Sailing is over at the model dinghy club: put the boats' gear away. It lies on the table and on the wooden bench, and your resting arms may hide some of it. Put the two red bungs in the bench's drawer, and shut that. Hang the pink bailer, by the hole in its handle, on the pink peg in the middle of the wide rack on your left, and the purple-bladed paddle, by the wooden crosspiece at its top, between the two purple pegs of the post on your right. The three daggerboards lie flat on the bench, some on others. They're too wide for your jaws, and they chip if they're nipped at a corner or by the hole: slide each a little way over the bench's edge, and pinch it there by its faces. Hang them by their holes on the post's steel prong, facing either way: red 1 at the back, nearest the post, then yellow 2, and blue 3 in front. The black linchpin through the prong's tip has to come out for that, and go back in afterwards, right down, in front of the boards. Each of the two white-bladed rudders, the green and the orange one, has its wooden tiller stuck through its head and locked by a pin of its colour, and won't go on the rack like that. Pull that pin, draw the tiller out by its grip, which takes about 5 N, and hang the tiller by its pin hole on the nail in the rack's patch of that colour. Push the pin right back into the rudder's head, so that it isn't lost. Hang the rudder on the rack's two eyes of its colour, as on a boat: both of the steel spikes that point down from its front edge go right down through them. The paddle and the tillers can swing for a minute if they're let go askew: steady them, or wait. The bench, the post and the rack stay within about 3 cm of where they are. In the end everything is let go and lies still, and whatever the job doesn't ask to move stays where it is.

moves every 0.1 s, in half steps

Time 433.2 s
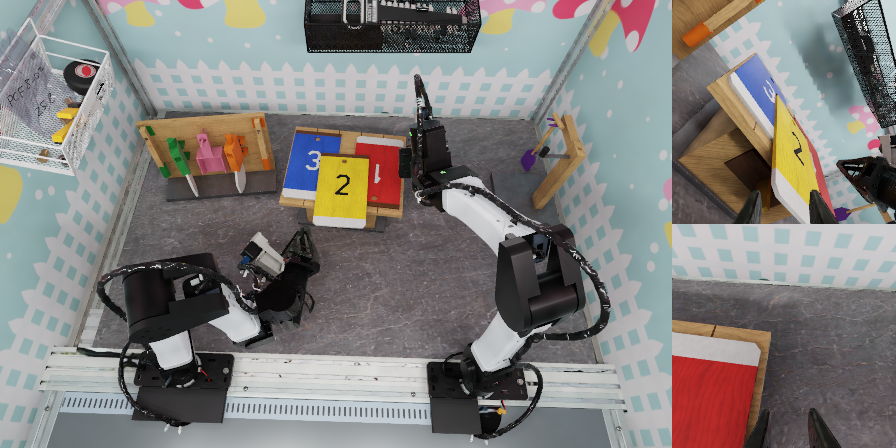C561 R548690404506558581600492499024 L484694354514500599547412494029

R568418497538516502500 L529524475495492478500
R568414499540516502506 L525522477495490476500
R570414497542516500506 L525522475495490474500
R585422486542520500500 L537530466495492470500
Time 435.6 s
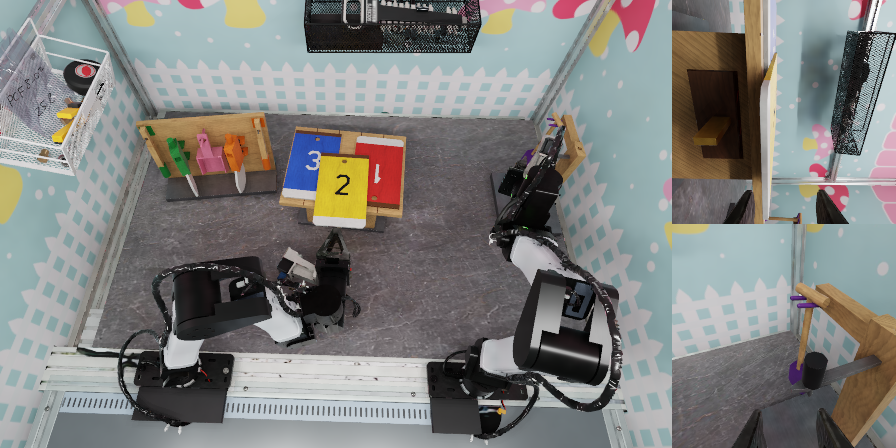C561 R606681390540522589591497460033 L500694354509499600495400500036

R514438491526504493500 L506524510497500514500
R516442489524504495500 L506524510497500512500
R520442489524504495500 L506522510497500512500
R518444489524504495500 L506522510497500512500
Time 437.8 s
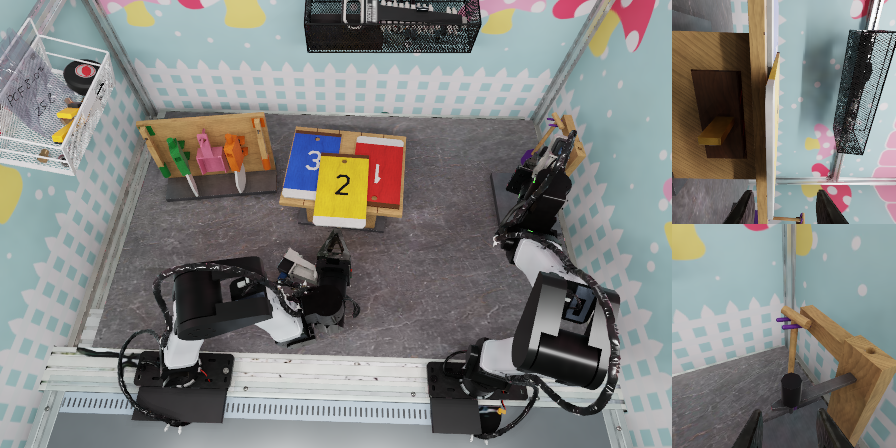C561 R609676389542514590591499458033 L500695354509500600496400500036

R502474496510502498500 L504518510499500512500
R502486498 L504518510499500512500
R502490498 L504516508498500510500
R502490498 L504512504498500508500
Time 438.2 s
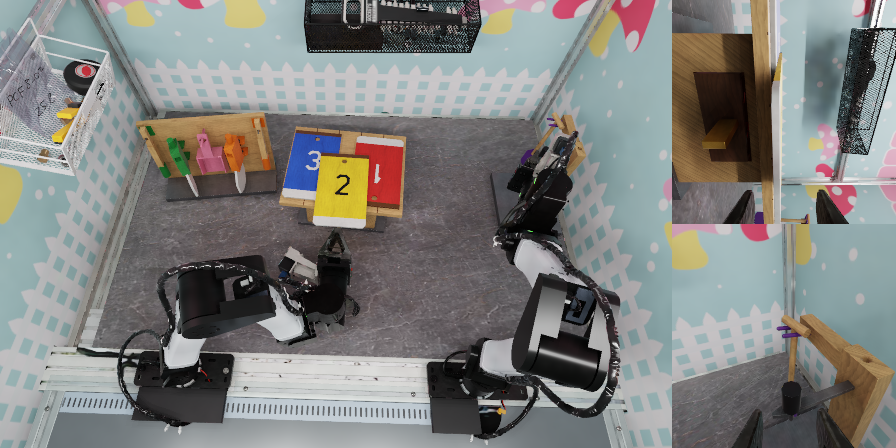C561 R609675389542512590591499458033 L501696355509500600499400500036

R502490498 L504508502498500506500
R502490498 L502506502
R502492498 L502506500
R502492498 L500506500
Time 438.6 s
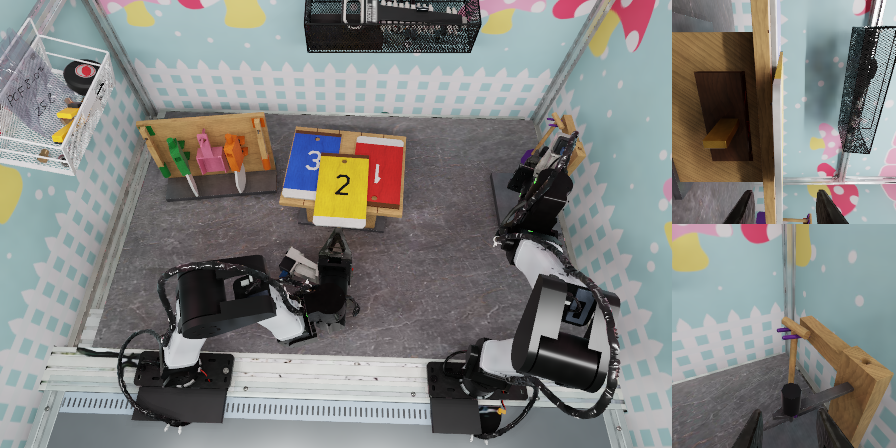C561 R609674389542511590591499458033 L501696355509501600499400501036

R502496500 L500506500
L500506500
L500506500
R506498504 L500506500
R508500508 L500506500
R513502517502500500500 L500506500
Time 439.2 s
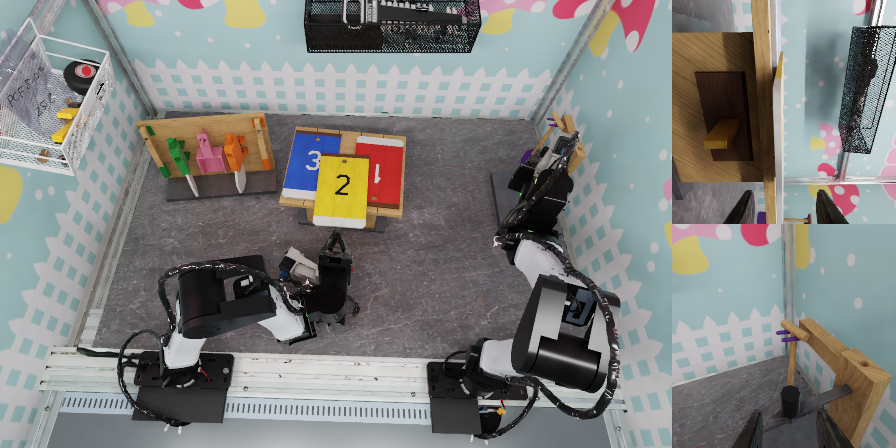C561 R610673389542511590591499458033 L501697355509501600500400501036

R517506527 L500506500
R513506527 L500504500
R511502530502496500500
R509496528504496500500
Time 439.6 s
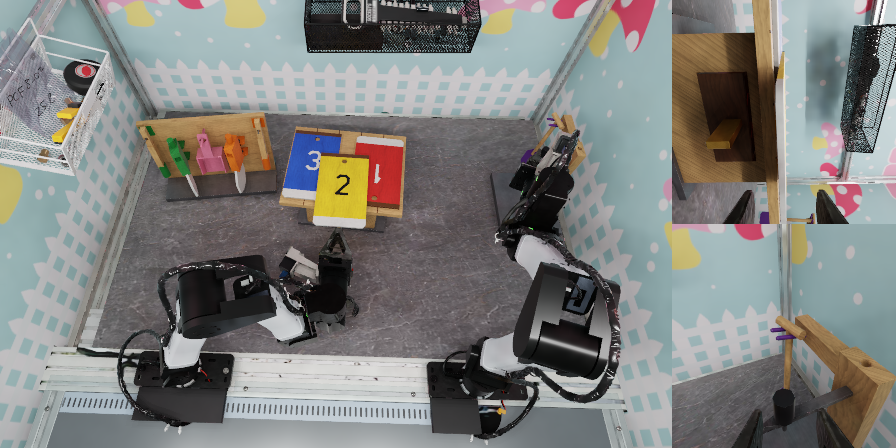C561 R612676391543511590590499457033 L501697355509501600501400501036

R509498530
R507500524
R505502522
R505502524
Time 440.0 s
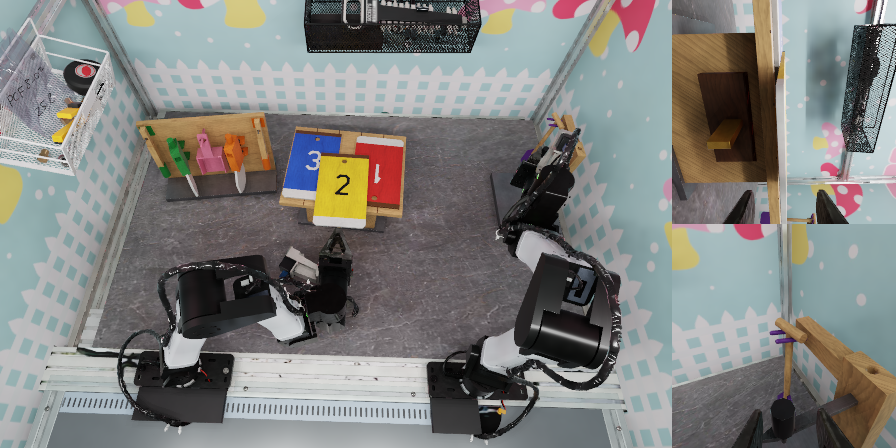C561 R613677393543511590590499457033 L501697355509501600501400501036

R507502524
R505502522
R505500520
R503498516
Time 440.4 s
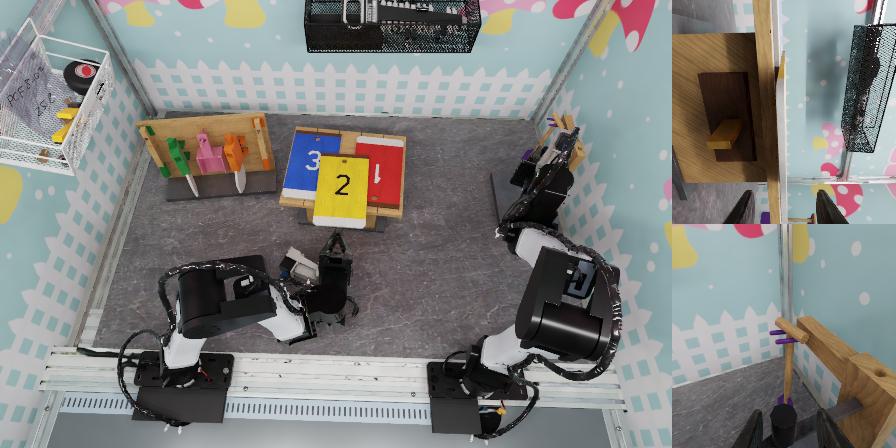C561 R614678394542511590590499457033 L501697355509501600501400501036

R503496516
R503496512
R503498512
R503498512
R503498512
R501500512
R503500512
R501500512
R501500512
R501500512
R501500512
R501500512
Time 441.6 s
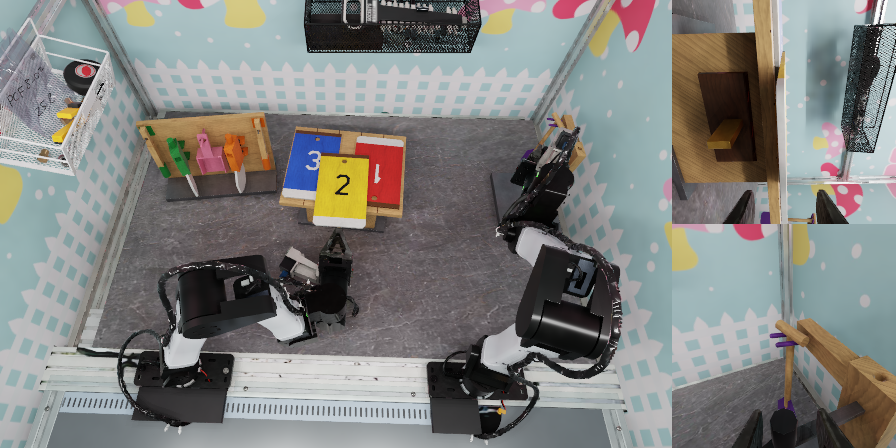C561 R614677395542510590591500458033 L501697355509501600501400501036

R500500510
R500500508
hold
hold
